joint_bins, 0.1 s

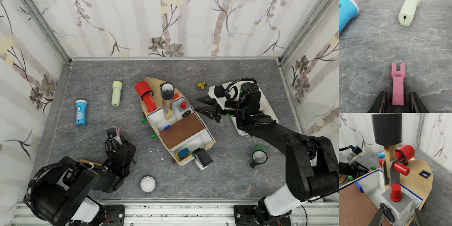R joints 12 99 55 24 -63 -21, 380 -76 174, 24 95 -18, 97 -24 0, 39. L joints -31 93 11 42 -39 -28, 294 256 15, 83 23 -51, 26 -97 -1, 38. Camera 2 36 858, 45 0 -89, 0 -100 0

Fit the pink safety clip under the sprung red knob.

128 128 128 128 128 128 101 129 128 128 127 129 128 0
